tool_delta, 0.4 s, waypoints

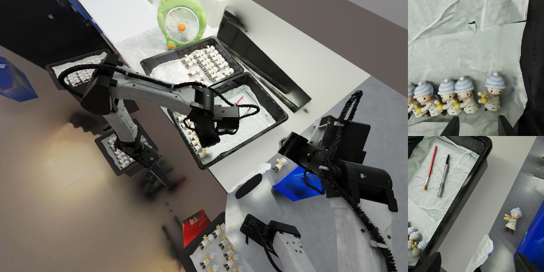R 272 495 206, 2 81 59, 86 29 -43, 70. L 16 618 288, 7 100 6, 35 3 -94, 36. Camera 721, 0 90 45, 100 0 0

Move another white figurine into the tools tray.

R500500500500500500501 L499521514497502498499
